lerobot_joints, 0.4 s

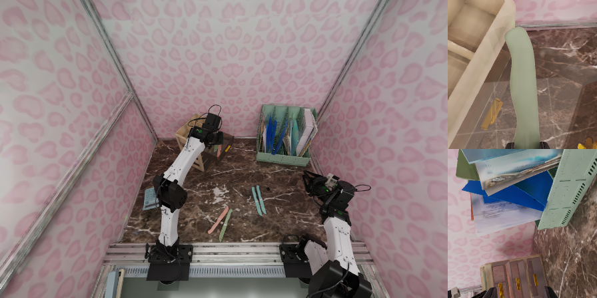R joints -30 49 26 2 -44 75, 297 -345 213, 93 26 -26, -25 -7 -97, 33. L joints -25 121 130 -59 -9 -18, 499 95 264, 63 -13 -76, -11 -99 8, 19. Camera -93 40 898, 63 2 -77, 0 -100 -2
{"right_j1.pos": -29.8, "right_j2.pos": 48.6, "right_j3.pos": 25.9, "right_j4.pos": 1.6, "right_j5.pos": -43.9, "right_j6.pos": 74.7, "right_grip.pos": 35, "left_j1.pos": -25.3, "left_j2.pos": 120.5, "left_j3.pos": 129.9, "left_j4.pos": -59.3, "left_j5.pos": -9.1, "left_j6.pos": -18.0, "left_grip.pos": 20}

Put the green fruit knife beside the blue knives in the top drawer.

{"right_j1.pos": -29.8, "right_j2.pos": 48.6, "right_j3.pos": 25.9, "right_j4.pos": 1.6, "right_j5.pos": -43.9, "right_j6.pos": 74.7, "right_grip.pos": 35, "left_j1.pos": -25.5, "left_j2.pos": 119.7, "left_j3.pos": 119.6, "left_j4.pos": -52.4, "left_j5.pos": -8.9, "left_j6.pos": -16.1, "left_grip.pos": 0}
